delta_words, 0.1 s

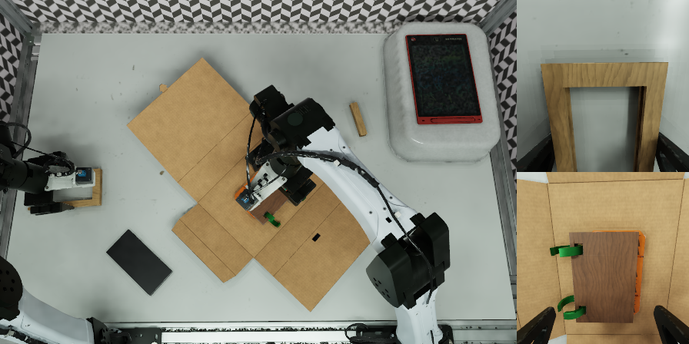R 39 766 172, -16 97 -18, -72 1 70, 91. L -420 835 174, 24 97 2, 8 0 -100, 84. Camera 851, 1 97 25, 100 -1 0

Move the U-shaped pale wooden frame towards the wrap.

R right 0 tipaway 0 open 1 L right 2 down 3 near 1 tipnear 1 tipright 1 open 8
